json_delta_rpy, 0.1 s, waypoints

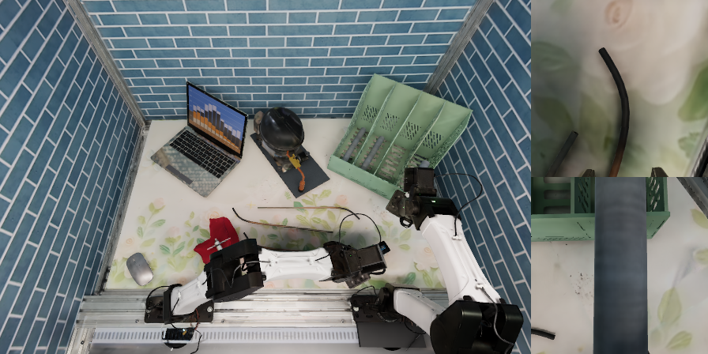R 264 -370 148, 41 -28 -87, -56 -83 0, 18. L 113 -224 57, 20 -44 -88, -91 -42 0, 31. Camera -90 36 935, 51 1 -86, 0 -100 -2

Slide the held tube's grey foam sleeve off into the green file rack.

{"right": {"position": {"x": 0.4, "y": -0.5, "z": -0.6}, "rotation": {"roll": 0.4, "pitch": 0.2, "yaw": 0.3}, "grip": 0.00}, "left": {"position": {"x": 4.0, "y": -6.0, "z": 2.0}, "rotation": {"roll": -1.7, "pitch": -0.6, "yaw": 0.6}}}
